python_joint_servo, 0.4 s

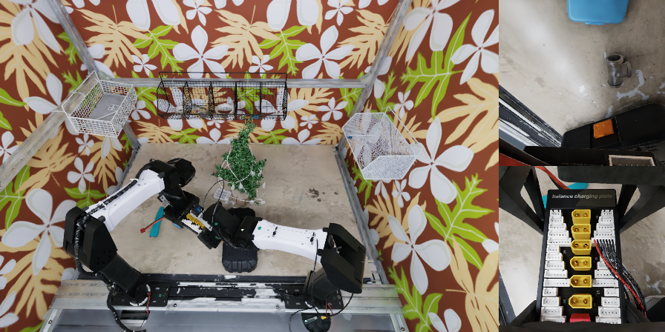R joints 65 87 59 -16 5 4, 187 76 148, 37 62 -69, 86 -51 -1, 67. L joints -26 93 80 -80 12 -87, 232 150 142, -14 -16 -98, 85 -52 -4, 71. Camera -141 -85 890, 64 1 -77, 1 -100 0
right.servo_j([1.133, 1.512, 1.029, -0.279, 0.079, 0.073])
right.gripper.move(0.067)
left.servo_j([-0.455, 1.628, 1.403, -1.393, 0.204, -1.511])
left.gripper.move(0.071)

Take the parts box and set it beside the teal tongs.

right.servo_j([1.131, 1.502, 1.027, -0.274, 0.078, 0.073])
right.gripper.move(0.026)
left.servo_j([-0.456, 1.628, 1.403, -1.390, 0.204, -1.510])
left.gripper.move(0.026)
